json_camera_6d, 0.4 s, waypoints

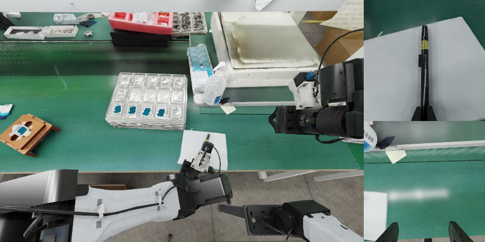R 291 -3 433, 2 -2 100, 100 3 -2, 58. L 66 146 541, 25 -25 93, 93 34 -15, 8. Camera 565, 0 -47 -88
{"right": {"position": [0.291, -0.003, 0.433], "rotation": [0.025, -0.999, -0.021, 1.000, 0.026, -0.018], "gripper": 0.058}, "left": {"position": [0.066, 0.146, 0.541], "rotation": [0.281, -0.904, -0.321, 0.927, 0.343, -0.153], "gripper": 0.008}}

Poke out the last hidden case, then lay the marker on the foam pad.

{"right": {"position": [0.290, -0.003, 0.433], "rotation": [0.028, -0.999, -0.016, 1.000, 0.028, -0.010], "gripper": 0.058}, "left": {"position": [0.066, 0.148, 0.542], "rotation": [0.285, -0.902, -0.324, 0.927, 0.346, -0.147], "gripper": 0.000}}
